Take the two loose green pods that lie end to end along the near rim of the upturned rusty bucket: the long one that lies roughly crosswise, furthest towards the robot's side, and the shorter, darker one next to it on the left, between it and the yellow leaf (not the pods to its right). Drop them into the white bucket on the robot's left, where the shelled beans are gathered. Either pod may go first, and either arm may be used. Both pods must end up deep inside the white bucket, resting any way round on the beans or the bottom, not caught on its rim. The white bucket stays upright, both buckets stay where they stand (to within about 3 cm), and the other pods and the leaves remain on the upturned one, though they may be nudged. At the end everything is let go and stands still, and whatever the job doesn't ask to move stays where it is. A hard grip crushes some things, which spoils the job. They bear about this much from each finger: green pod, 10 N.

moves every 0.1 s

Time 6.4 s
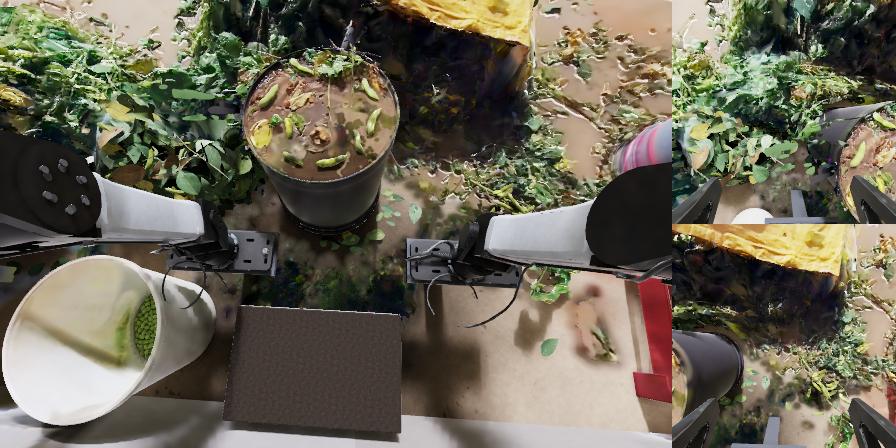C574 R566564341501589546600501496095 L429564349503589546600500494095

L506504496499503501460
L512507492498507502460
L527515482495515504460
L539519473493522506469
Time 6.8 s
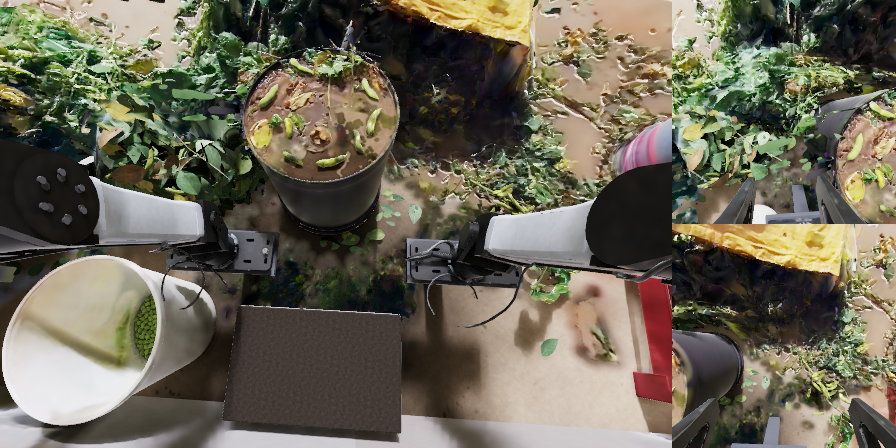C574 R566564341501589546600501496095 L435568347505591542599502484038

L548523465492527508480
L550524461491529509495
L549526459490528509500
L547526459489528510500
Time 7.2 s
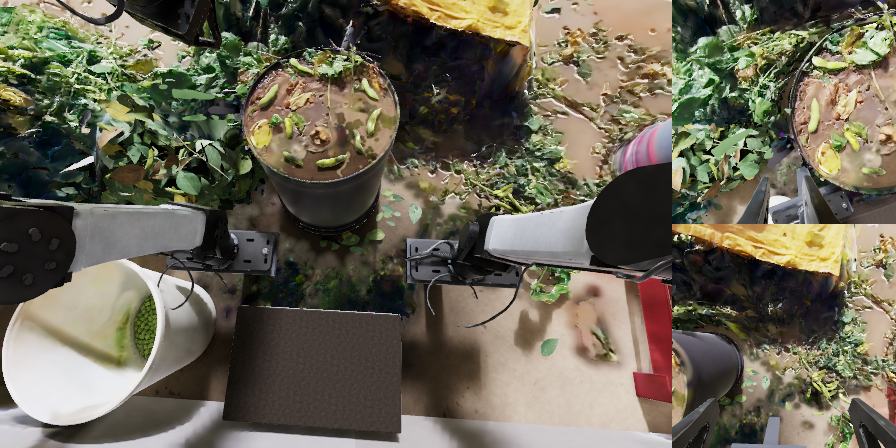C574 R566564341501589546600501496095 L454576336511595531587506451025

L546525459489527510500
L546524460489526510500
L545524460488525511500
L545526461488524511500
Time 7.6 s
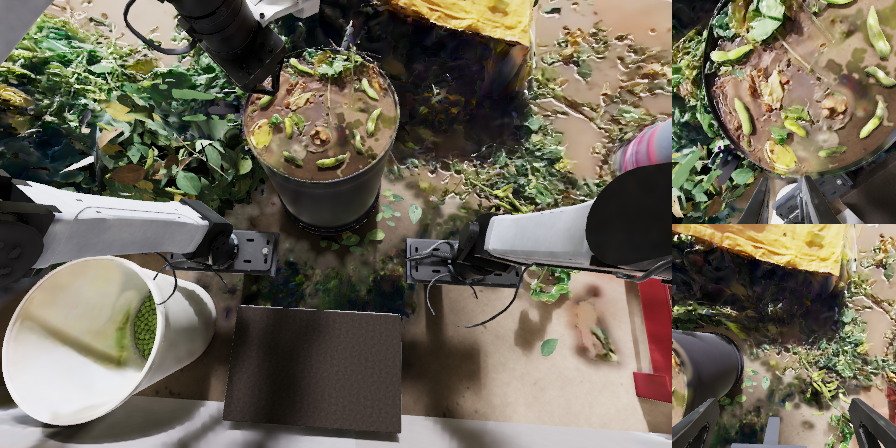C574 R566564341501589546600501496095 L472583323511598517563507423025

L544527462488524512500
L542526463488523511500
L535524469490520510500
L529521474491517508500
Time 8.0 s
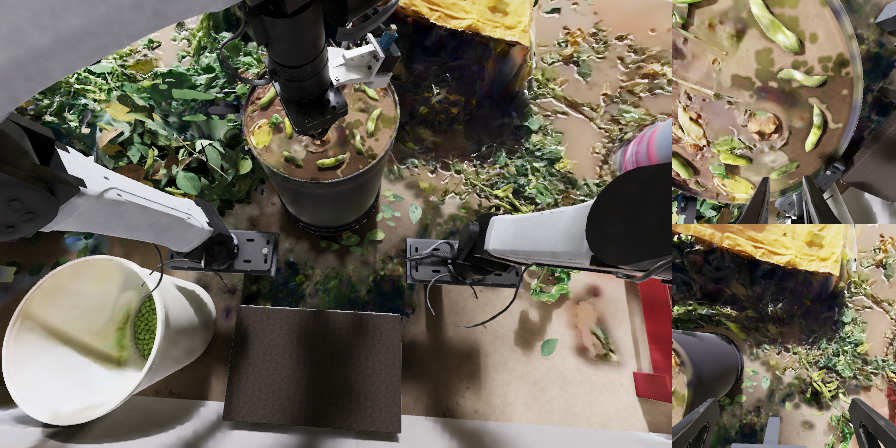C574 R566564341501589546600501496095 L487592312502600504538503408025

L519514483494511505500
L512510489496508502500
L504504494497505501500
L501502496498503501500
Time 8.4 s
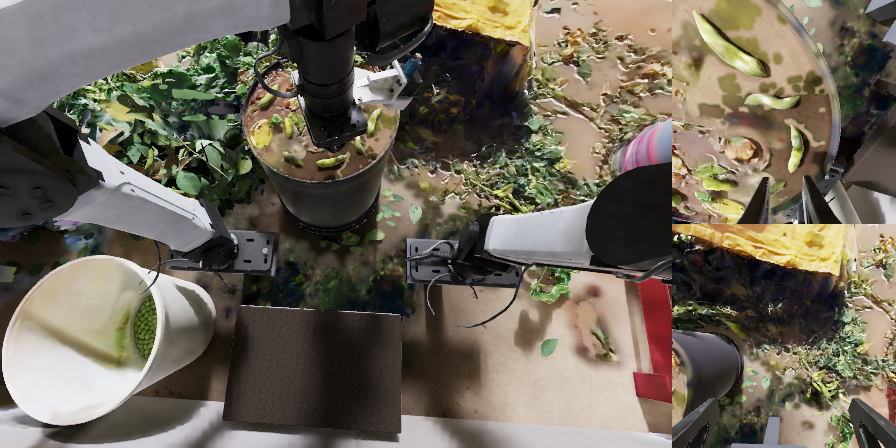C574 R566564341501589546600501496095 L492596310501600502531502405025

L498502495497502502500
L498502495497501502500
L497502495497501502500
L497502495497501502500
L497501495497501502500
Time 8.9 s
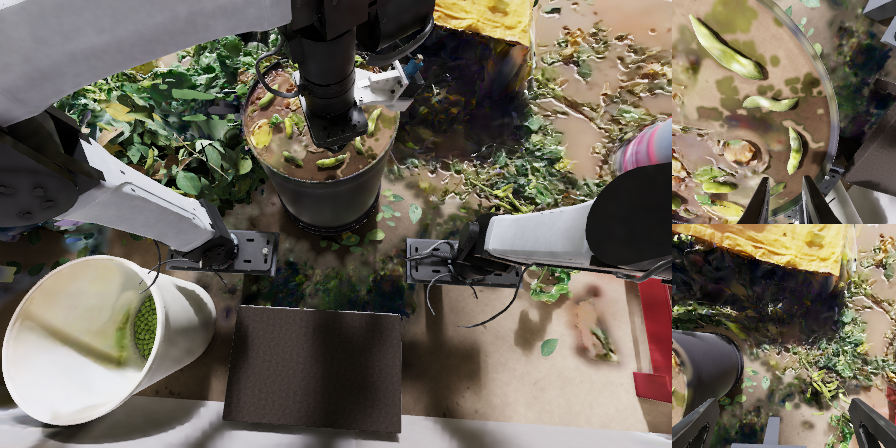C574 R566564341501589546600501496095 L492596310501600502530501405025

L497501496
L497500496
L498500498
hold
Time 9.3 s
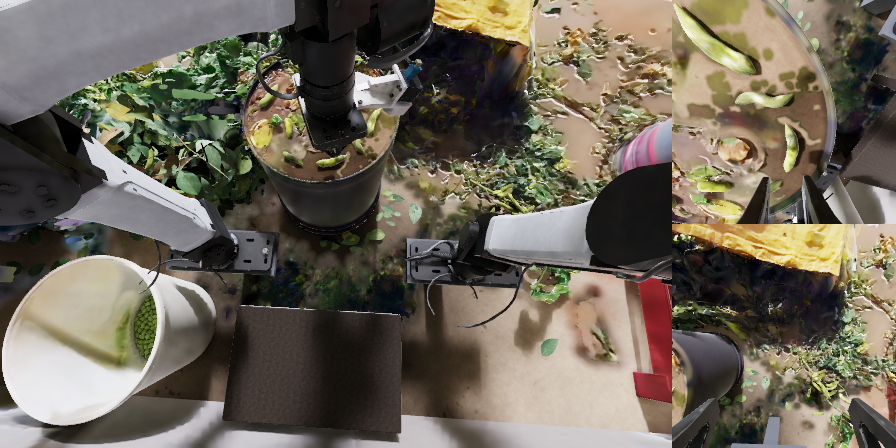C574 R566564341501589546600501496095 L491596309499600499529500404025

hold
hold
hold
L500512497
L500524494
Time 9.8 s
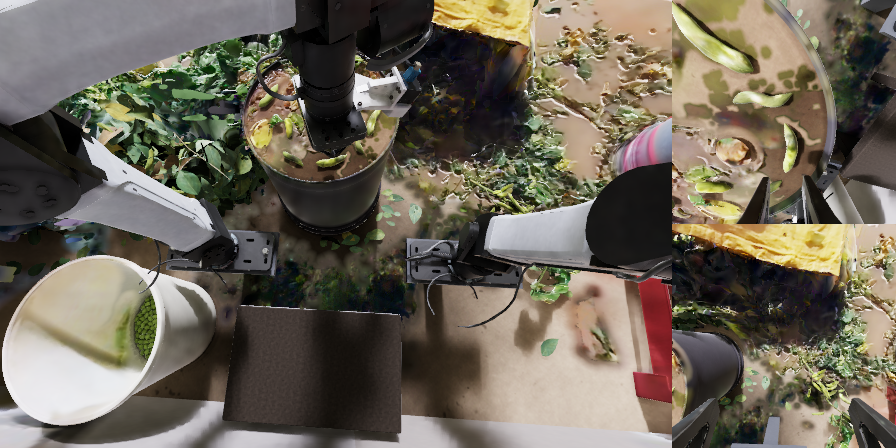C574 R566564341501589546600501496095 L491598308497600499529499404025

L500529495
L503522499502499497500
L507511504504498494500
L507506504504498494500
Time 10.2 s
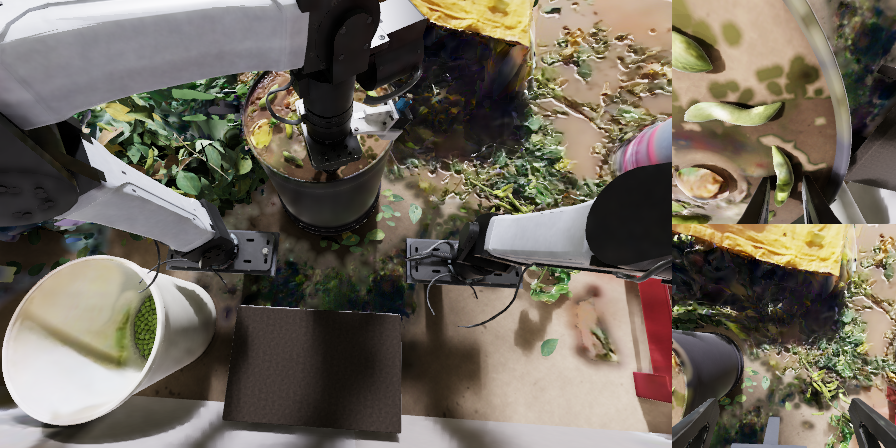C574 R566564341501589546600501496095 L490606307495600497528499404025

L506503504503498495500
L505503503503498496500
L505503503502498497500
L504503503502498497500
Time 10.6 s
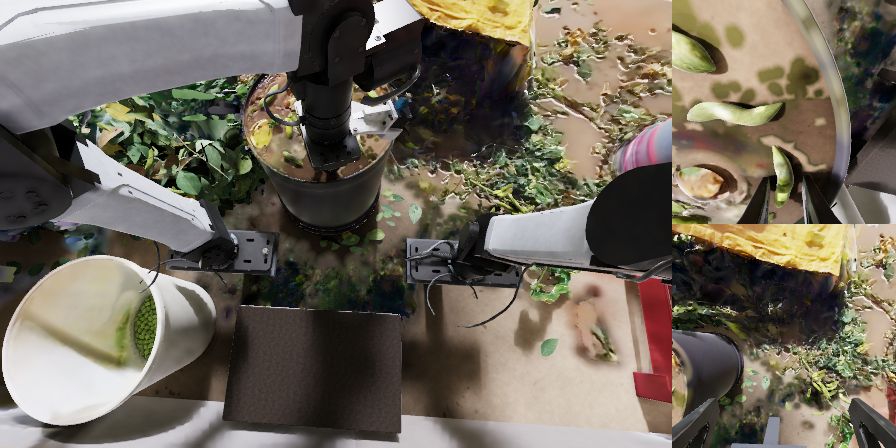C574 R566564341501589546600501496095 L490606307497600498528499404025

L504503503502498498483
L504503503502498498483
L503503501501499498492
L502503500
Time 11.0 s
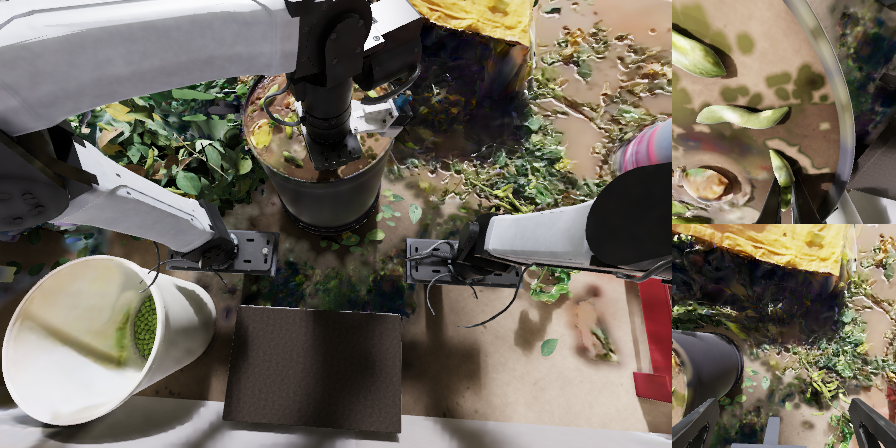C574 R566564341501589546600501496095 L490606307498600500529501404009

L502502500
L502502500
L502498500
L502494500
L502476500
L502457500
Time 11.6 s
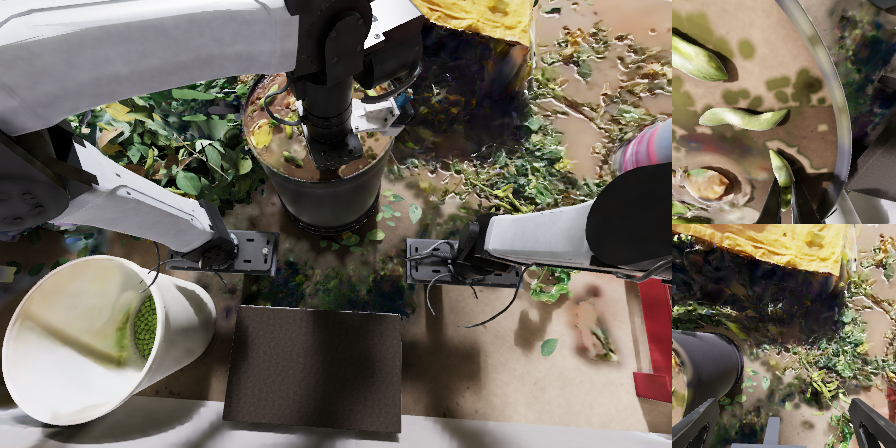C574 R566564341501589546600501496095 L492604308500600500529500404009

L501459500
L494472497
L487490494498500505500
L487493495498500505500
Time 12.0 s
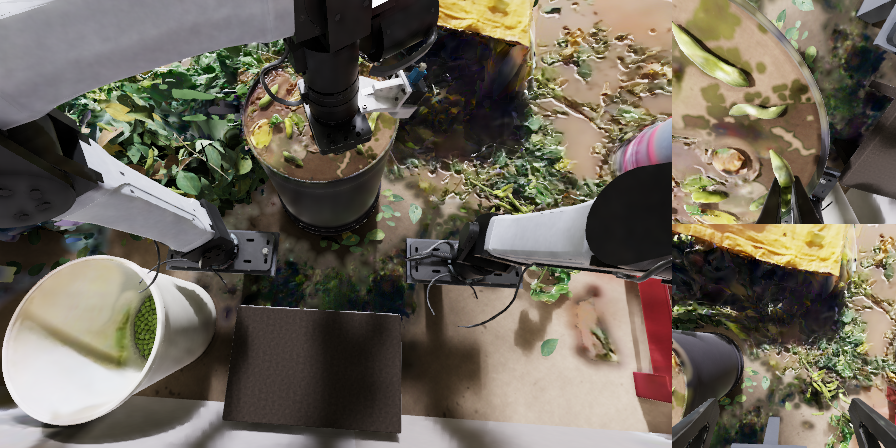C574 R566564341501589546600501496095 L493597308502600501529500404009

L490493497499500504500
L492493497499500503500
L494493499
L497494500
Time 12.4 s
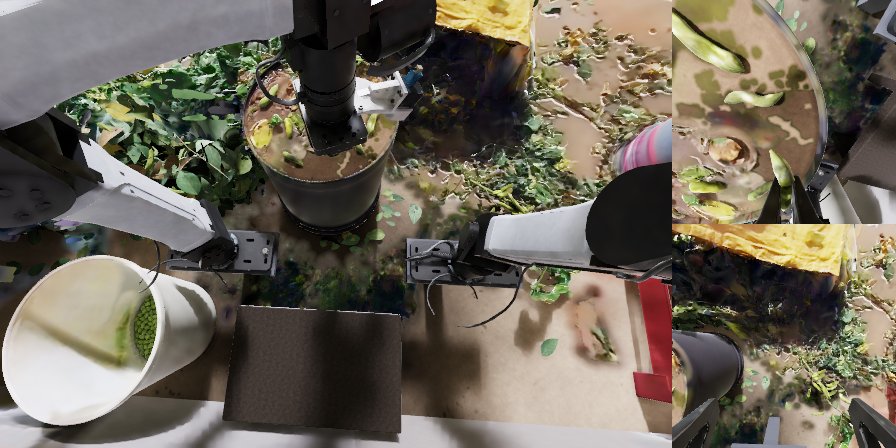C574 R566564341501589546600501496095 L492596307499600499529499404009

L498496501
L499498501
hold
hold
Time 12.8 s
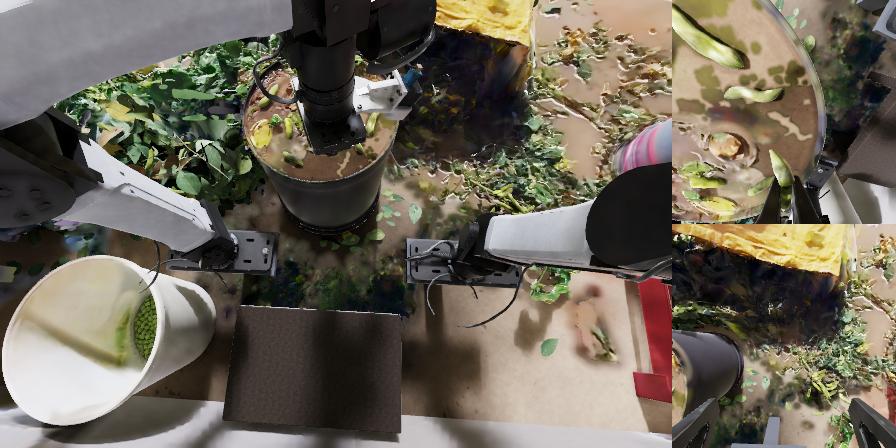C574 R566564341501589546600501496095 L491596307499600499529499404009

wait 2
L494499506501497500500
L487499511501495500500
L468498522501488499500
L451498531501483500500
L436499532500479500500
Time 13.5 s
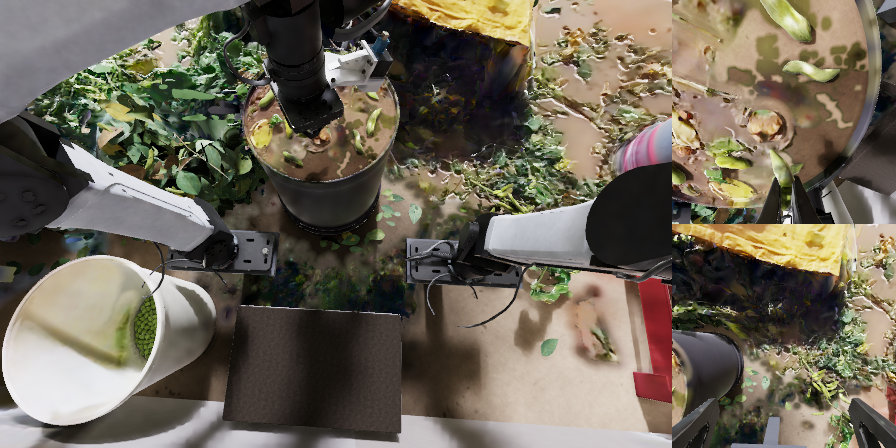C574 R566564341501589546600501496095 L481594316501600500545500411009

L432501530499479501500
L429503523498480502500
L428504519498481502500
L427505510498482501500
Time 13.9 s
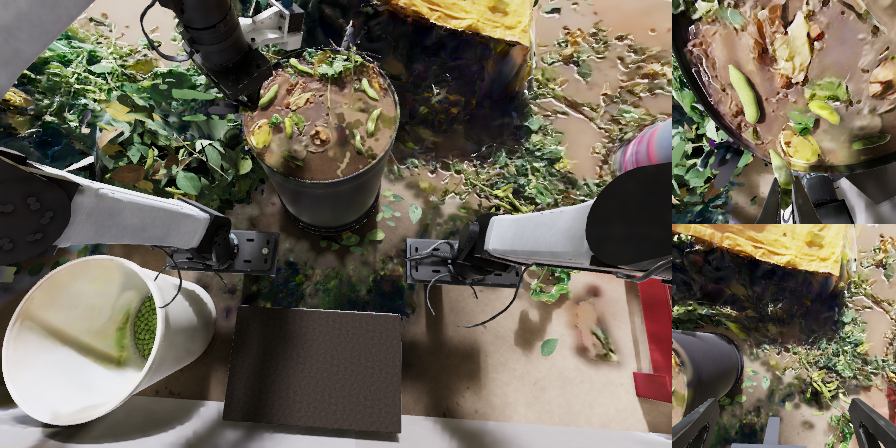C574 R566564341501589546600501496095 L457594326501600500570500428009

L426505504499483501500
L426505495498483501500
L427505490498483500500
L430506482498483500500
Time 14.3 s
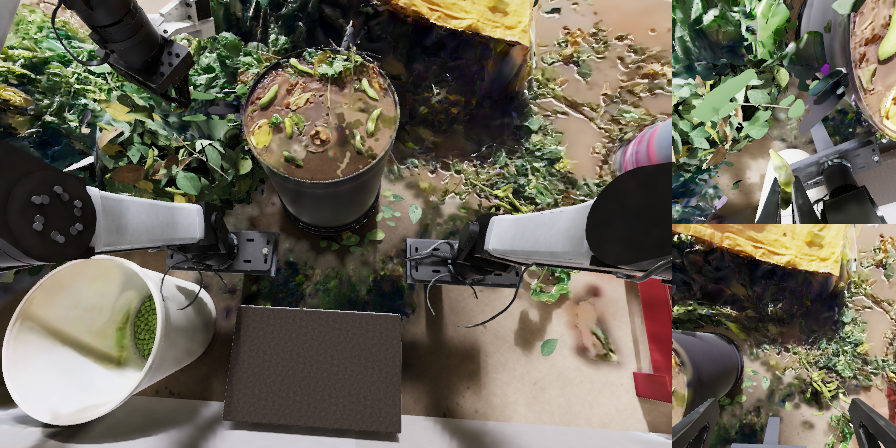C574 R566564341501589546600501496095 L431594327500600501587501451009

L432507475498484500500
L437506467499484500500
L439506461499484500500
L445506454499484499500
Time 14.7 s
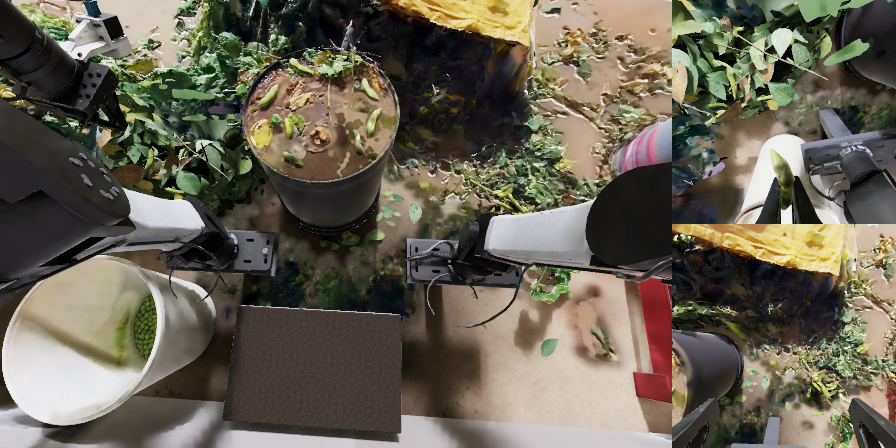C574 R566564341501589546600501496095 L407595316500600500597500477009

L450506449499484499500
L458507443499484499500
L464508439500484499500
L473510434500484499500
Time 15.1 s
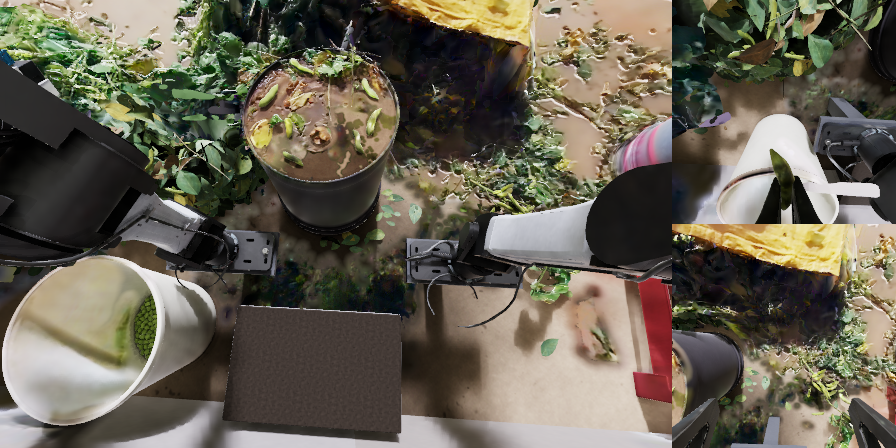C574 R566564341501589546600501496095 L392595296500600499600500505009

L480510432500484499500
L489513431500485499500
L495515431500485499500
L502522432500484499500
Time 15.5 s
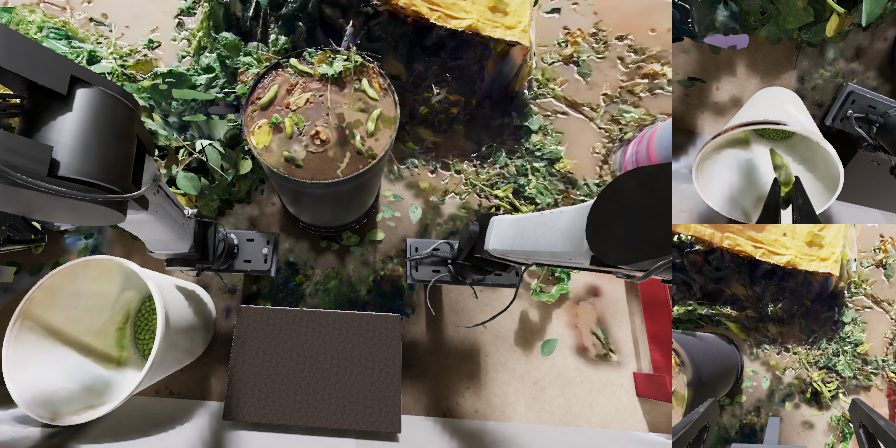C574 R566564341501589546600501496095 L388597272500600499595500532009

L507527433501484499500
L512537438501484499500
L514544441501483500500
L514553451500483501500
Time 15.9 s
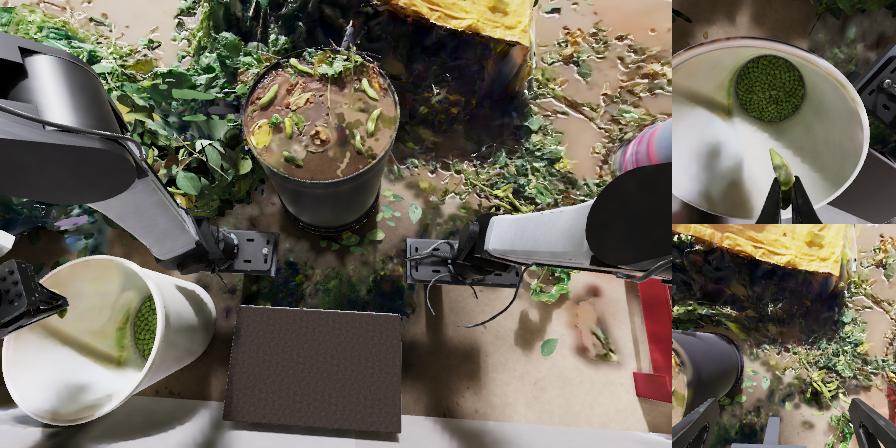C574 R566564341501589546600501496095 L394608250503600501583497555009

L513559458500483502500
L507557471499485502500
L502553479498486503500
L496539487498490504500
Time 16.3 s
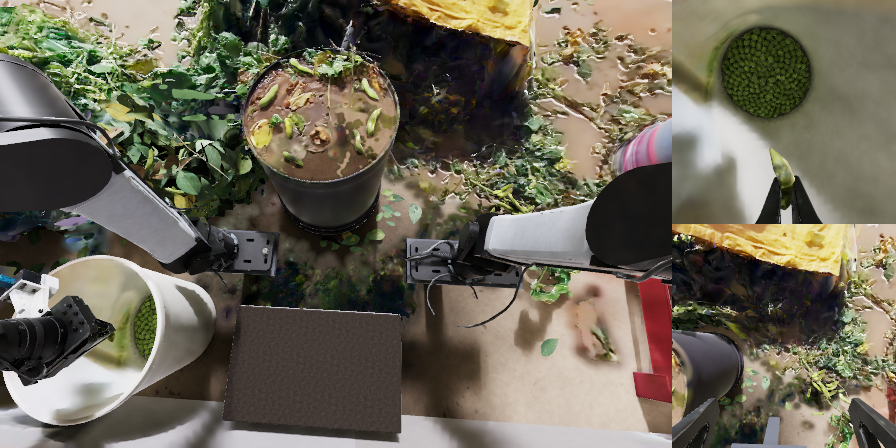C574 R566564341501589546600501496095 L398625242504600502573496568009

L495528492498492503500
L495516494498494503516
L498511498499496502516
L501508501501497501509
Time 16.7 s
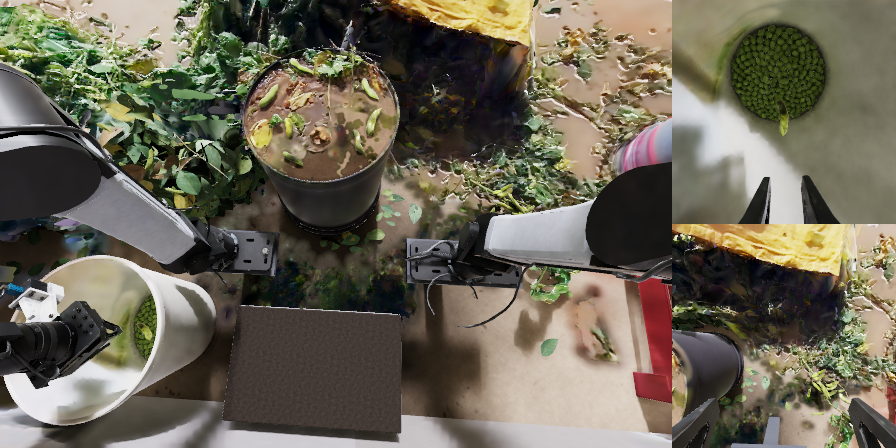C574 R566564341501589546600501496095 L396629239501600499570500571024

L503507503
L504507504
L504507505
L503506504
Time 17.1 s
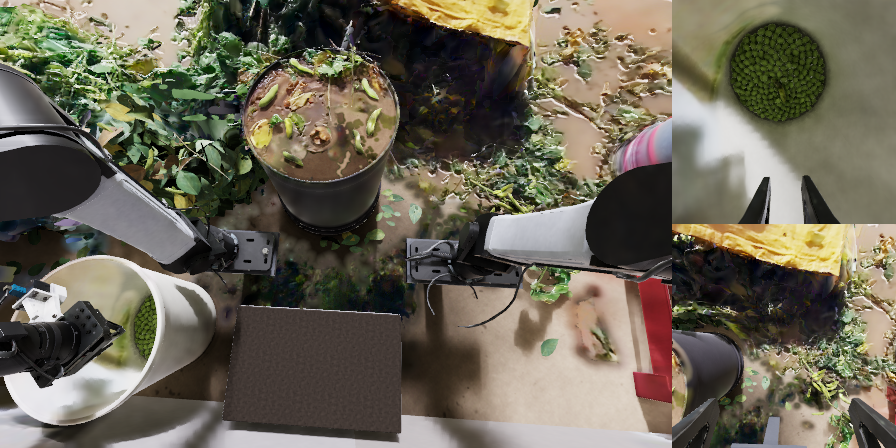C574 R566564341501589546600501496095 L397630240501600499569500572024

L501504503
L500502502
L500501502
hold
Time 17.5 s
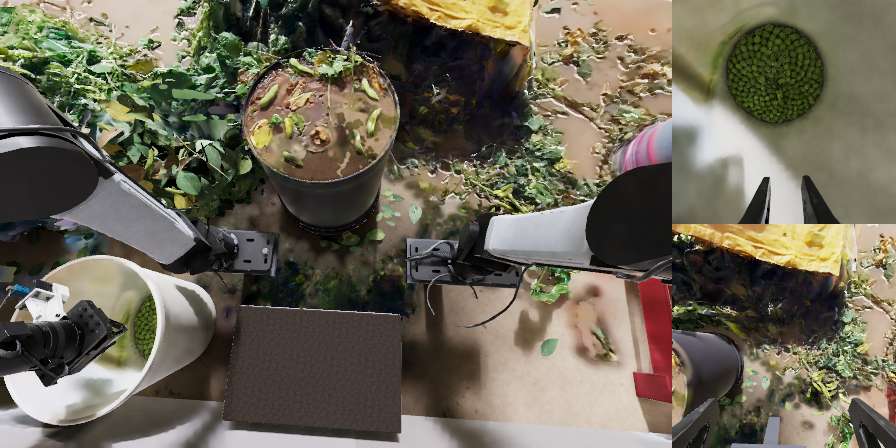C574 R566564341501589546600501496095 L397630240501600500569499573024

hold
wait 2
L500492501500504499500
L500485501500508499500
L497466508500517500500
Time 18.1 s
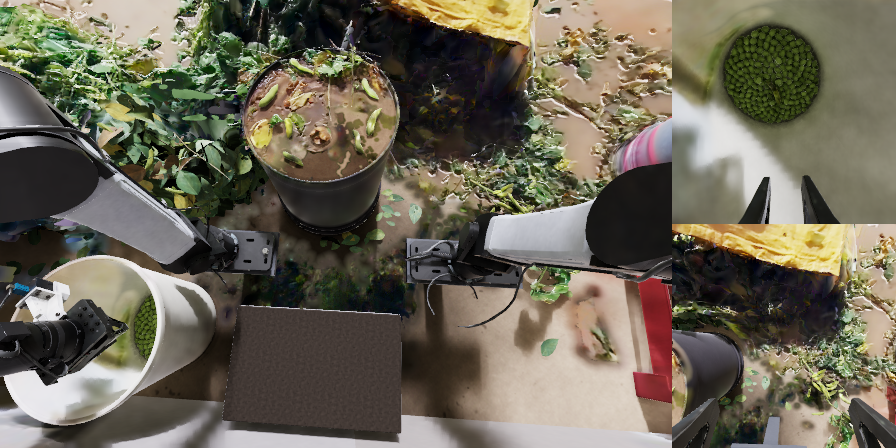C574 R566564341501589546600501496095 L398629241502600502570497571024

L492448512499526500500
L488439525498533501500
L489439537500536500500
L495449551501537497500
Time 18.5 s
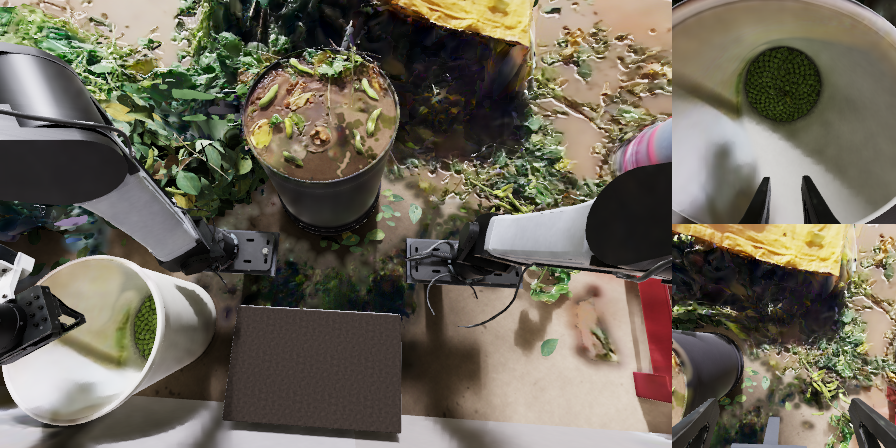C574 R566564341501589546600501496095 L391612247498600498589503546024

L497456556502536495500
L499464561501536495500
L500469562500534496500
L504476564500533498500
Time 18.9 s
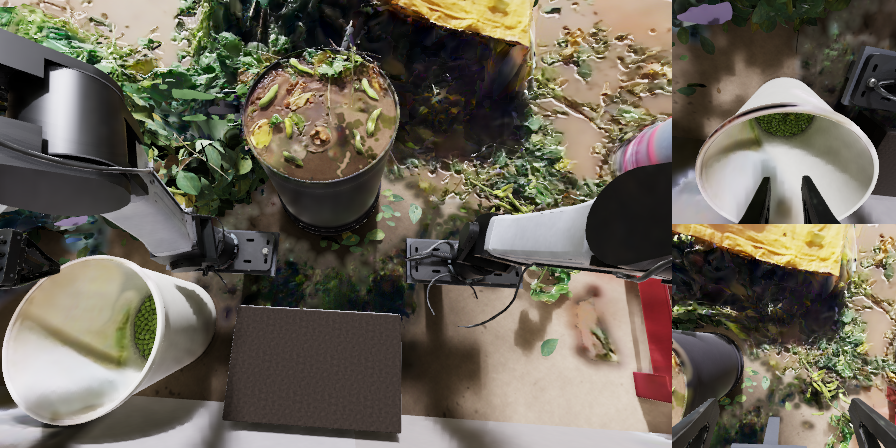C574 R566564341501589546600501496095 L387602268500600500600500506024

L506480563500532499500
L511483562499531499500
L513485562499530500500
L520486560499530501500
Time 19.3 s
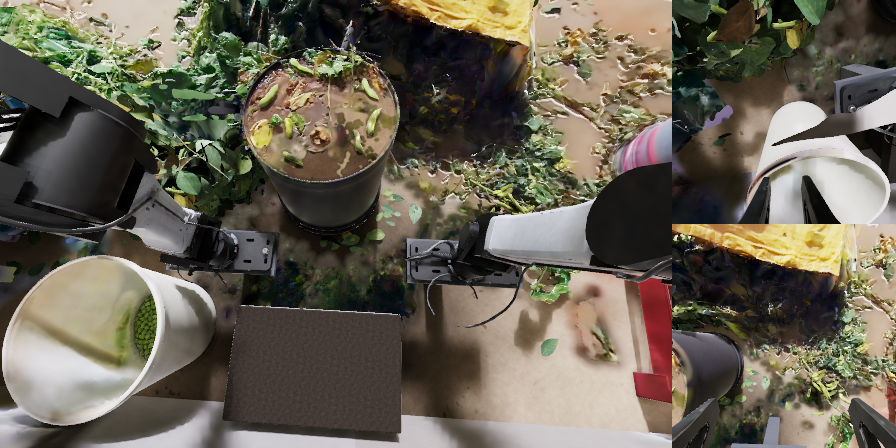C574 R566564341501589546600501496095 L390599290502600500594498467024

L524488557500529501500
L531488553500528501500
L536488550500528501500
L543488546500529501500
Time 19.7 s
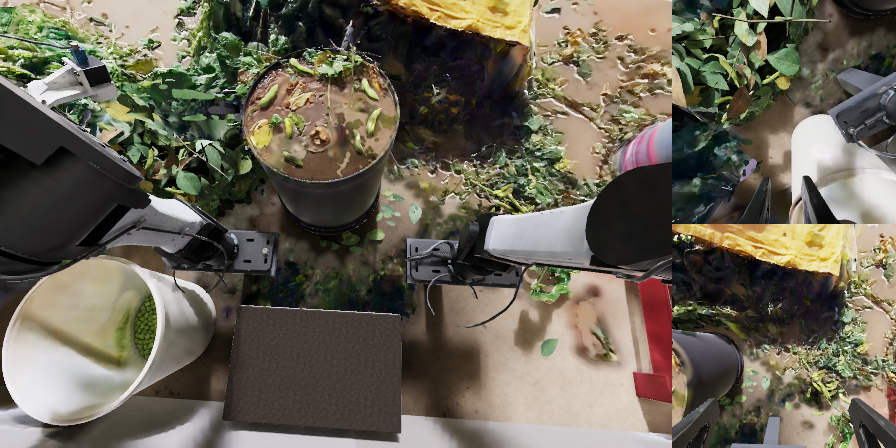C574 R566564341501589546600501496095 L400597309501600499576498435024

L547489542500529501500
L551489535500529501500
L554489530500528501500
L557489524500528501500
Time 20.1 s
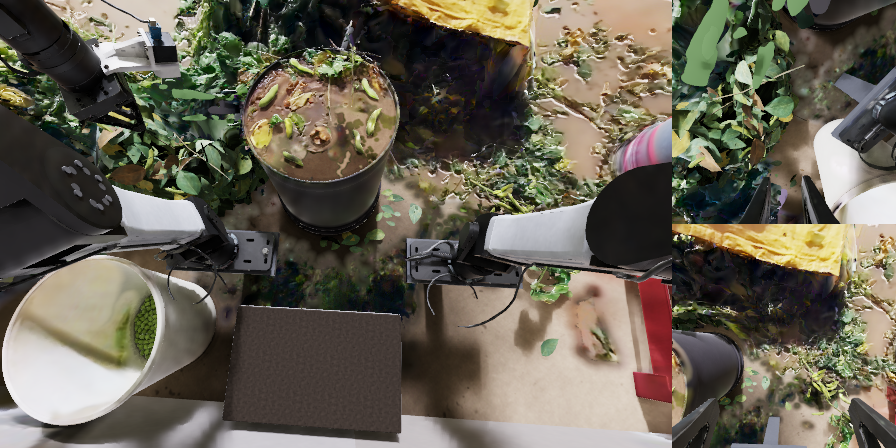C574 R566564341501589546600501496095 L418596322501600499547498412024

L559490519500529501500
L561490512500529501500
L561491506500529501500
L561490497501529501500
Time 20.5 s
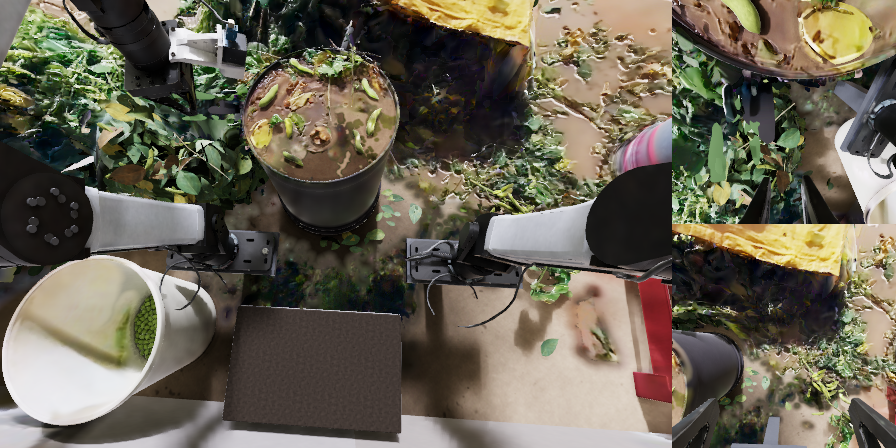C574 R566564341501589546600501496095 L440594326500600498511498401024

L561491491501529501500
L559491482501529500500
L557491476501528500500
L552493470501528500500
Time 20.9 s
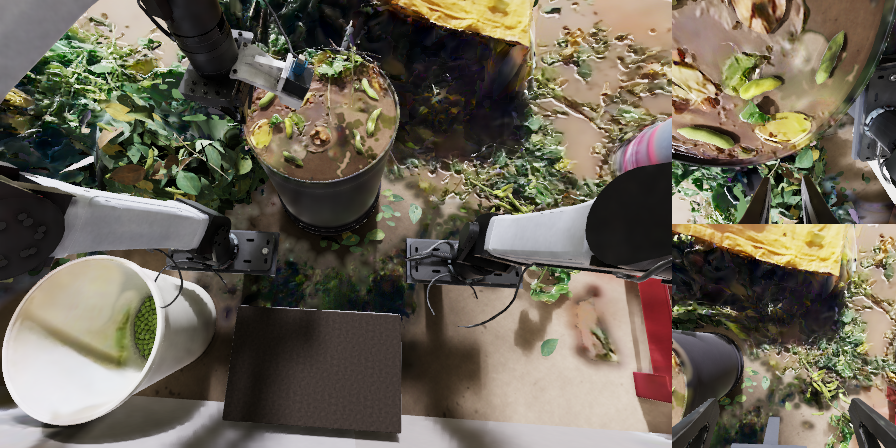C574 R566564341501589546600501496095 L460593320499600499475498403024

L550495466501528500500
L539502470501524500500
L530509475501520500500
L517513486501513500500
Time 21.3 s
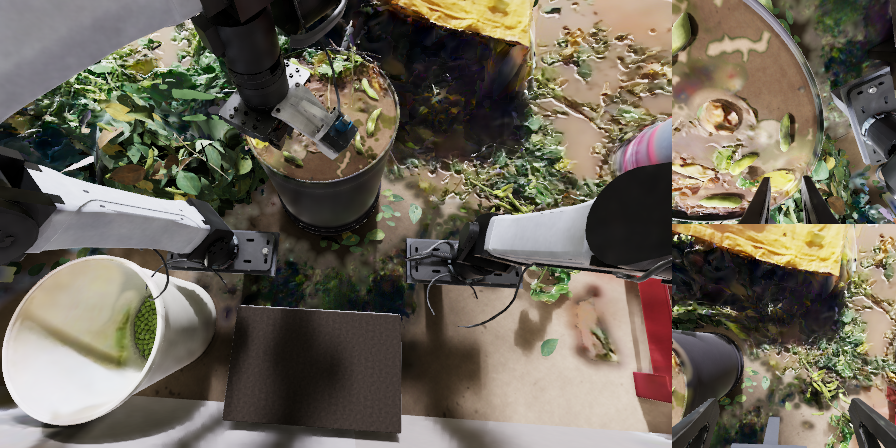C574 R566564341501589546600501496095 L473595310498600498448498415024

L509514494501509500500
L505508500502505499500
L504502502502503498500
L503499502502503498500
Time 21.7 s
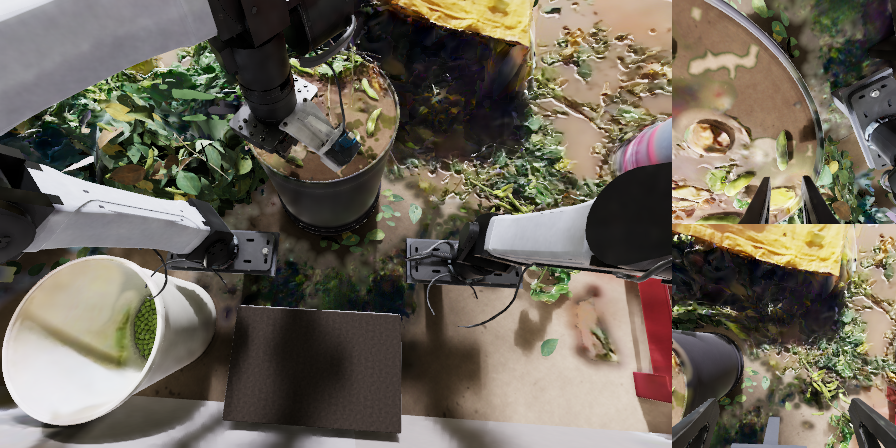C574 R566564341501589546600501496095 L474598309498600498446497416024

L503498501502503499500
L502498501502503499500
L501498500502502499500
L501498501
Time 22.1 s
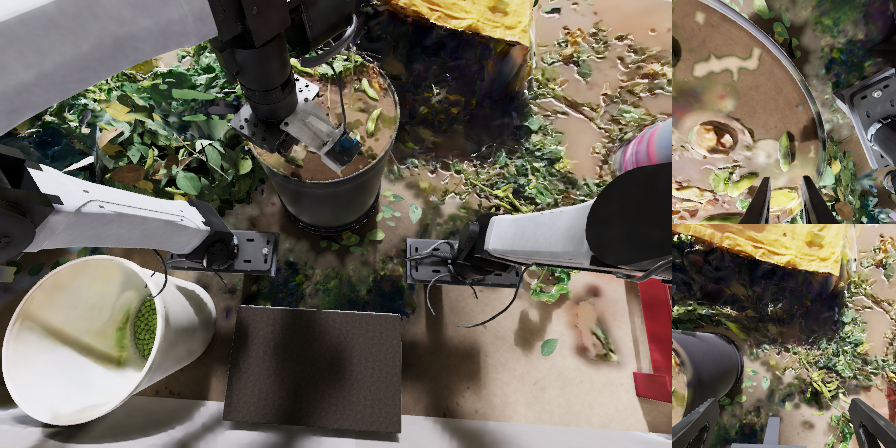C574 R566564341501589546600501496095 L475598309499600498445498417024

hold
hold
hold
hold
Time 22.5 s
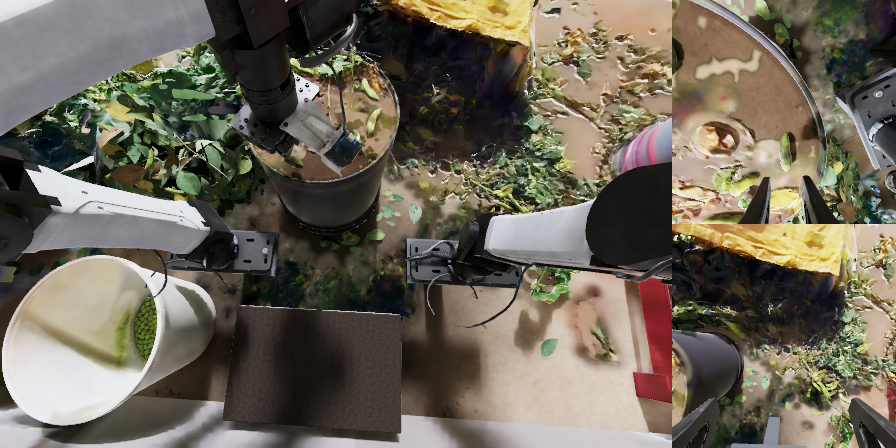C574 R566564341501589546600501496095 L475598309499600499444499417024

hold
hold
hold
L501509500500498500500
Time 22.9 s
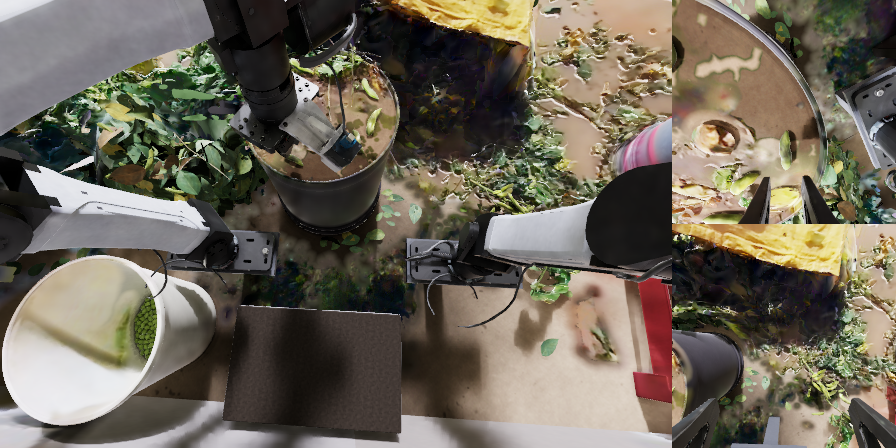C574 R566564341501589546600501496095 L475598310499600500444499417024

L502518499500496500500
L501522499500496500500
L502521501500497500500
L504514503501497499500
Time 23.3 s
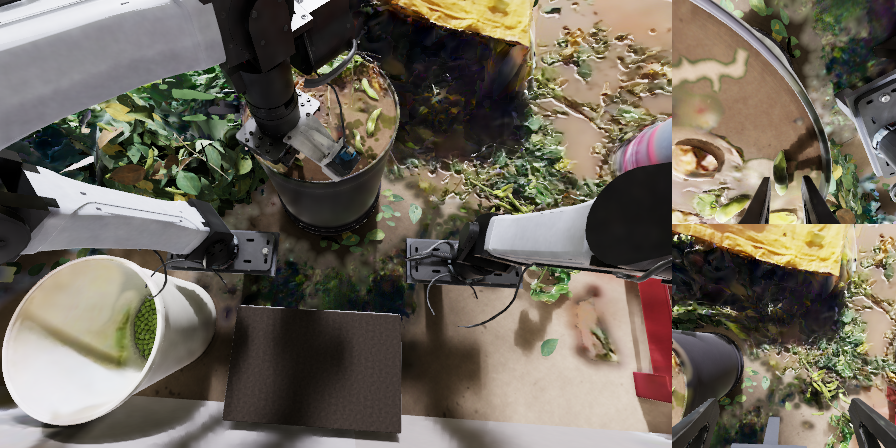C574 R566564341501589546600501496095 L475604309498600499445498417024

L504510503
L503507502
L501505501
L501503501
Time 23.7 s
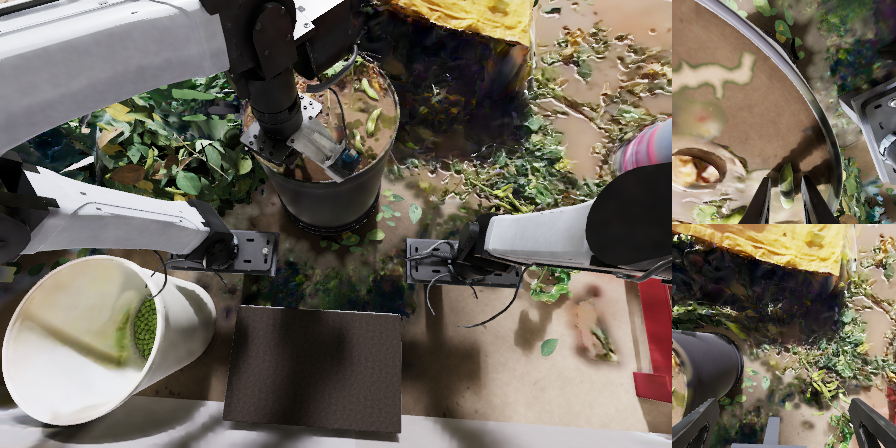C574 R566564341501589546600501496095 L475606309499600500445499416024

L500503500
L500503500500498500484
L499503499499498500484
L498502499499499501492
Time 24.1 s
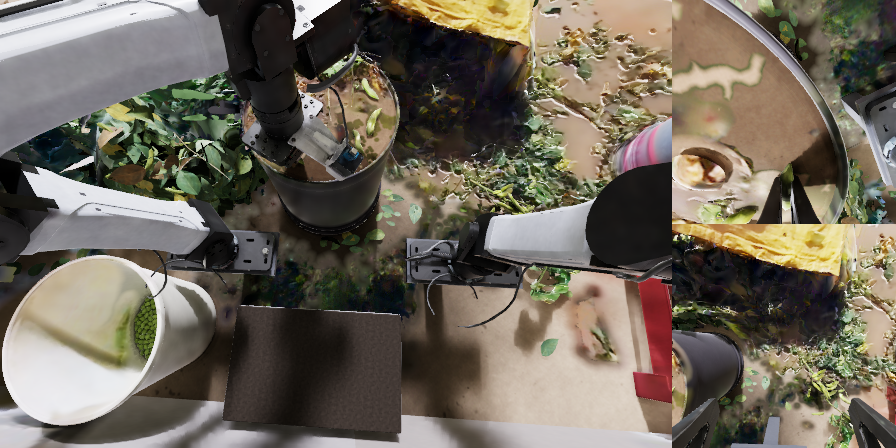C574 R566564341501589546600501496095 L476606310500600501446501416008

L498502498
L498502498
L498502498
L498498498
L498494498
L498475498
L498457498
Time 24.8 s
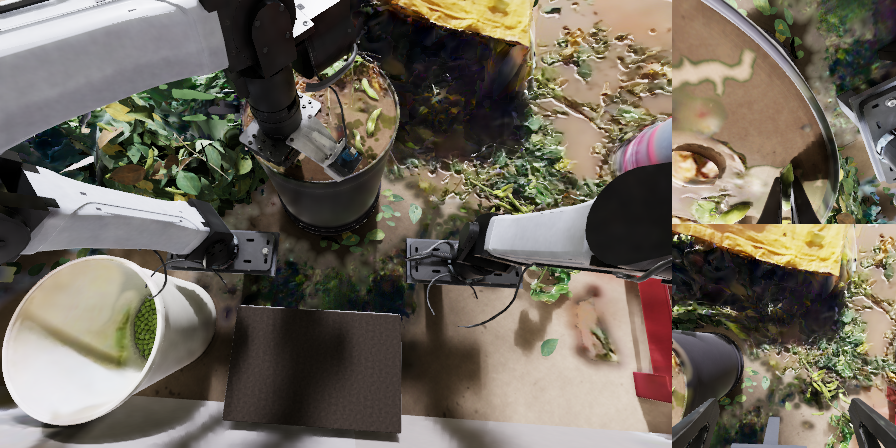C574 R566564341501589546600501496095 L475603309498600500446499416008

L501460501
L500475500
L496493496
L498496498
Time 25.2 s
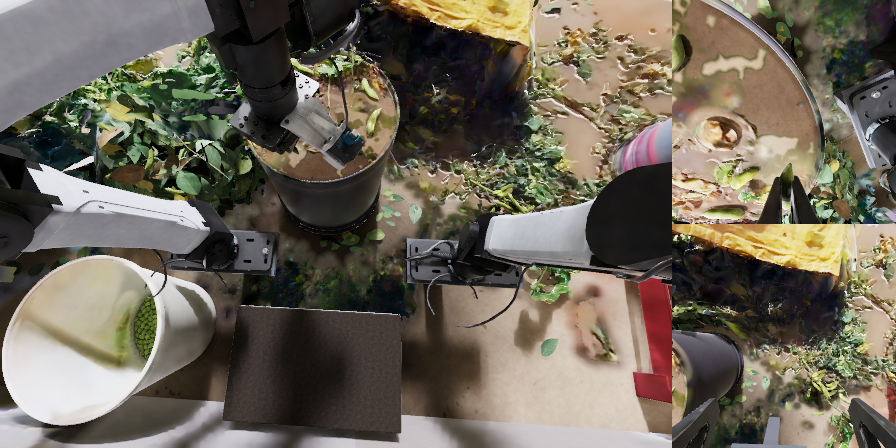C574 R566564341501589546600501496095 L475596309498600500446499416008

L501496500
L502496501
L503496502
L503496502
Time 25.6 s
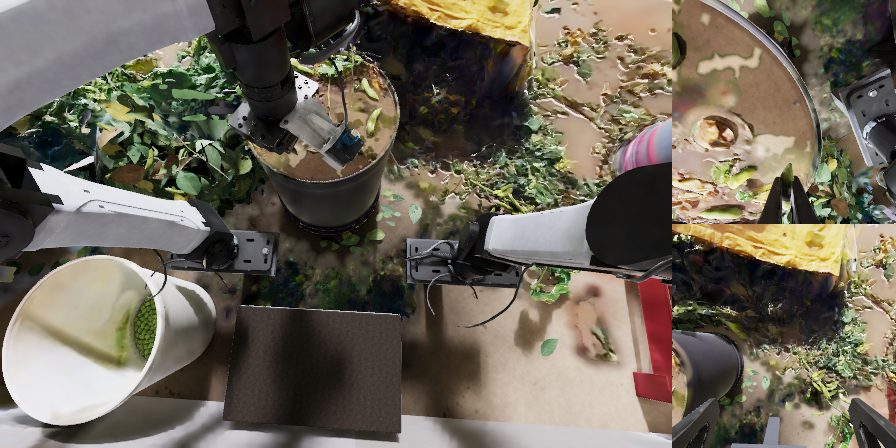C574 R566564341501589546600501496095 L475596309498600499446498416008

L503496502
L501498501
hold
hold
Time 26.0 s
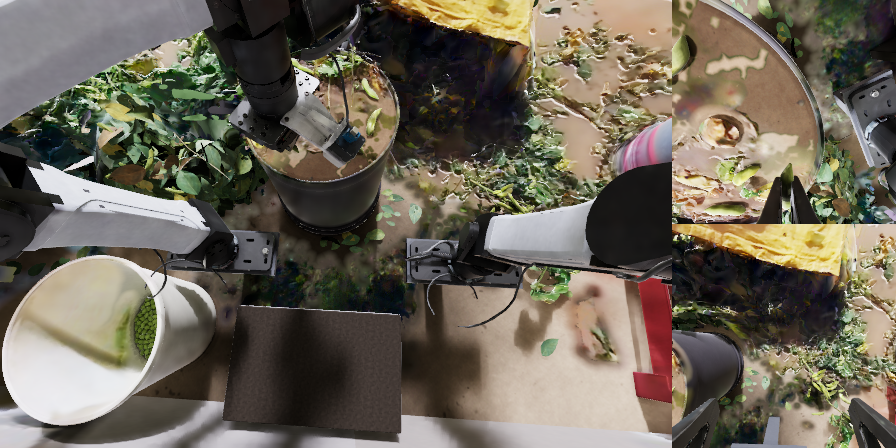C574 R566564341501589546600501496095 L475595309499600500446499416008

hold
L494500506500496500500
L489499511500493500500
L472499524500483500500
L459498533500477499500
L446498535500472499500
